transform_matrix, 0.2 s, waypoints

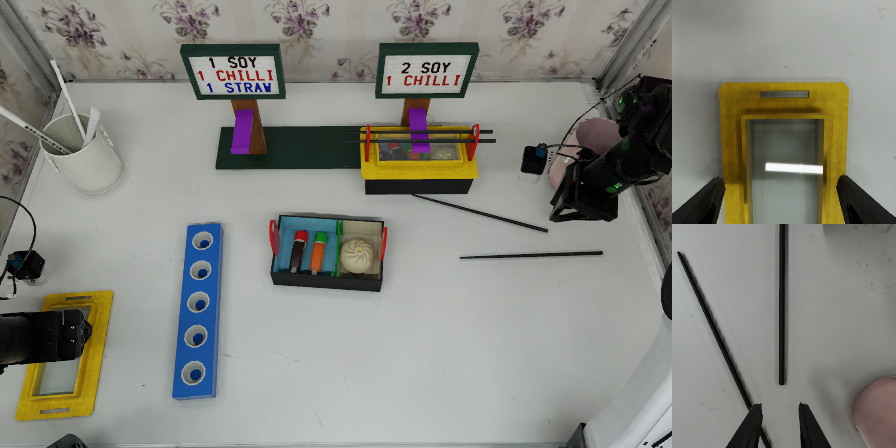R 398 -368 73, 8 25 -96, 95 -31 0, 24. L 206 411 37, 35 2 -94, 8 -100 1, 81. Camera 8 -9 717, 49 0 -87, 0 -100 0
right matrix: 0.303 0.950 0.082 0.398 0.916 -0.314 0.249 -0.368 0.263 0.000 -0.965 0.073; gripper: 0.024
left matrix: 0.933 0.075 0.351 0.206 0.074 -0.997 0.018 0.411 0.351 0.009 -0.936 0.037; gripper: 0.081

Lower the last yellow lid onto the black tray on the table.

right matrix: 0.303 0.950 0.081 0.398 0.916 -0.314 0.250 -0.368 0.263 -0.001 -0.965 0.073
left matrix: 0.934 0.071 0.350 0.208 0.067 -0.997 0.024 0.411 0.351 0.001 -0.936 0.023; gripper: 0.082
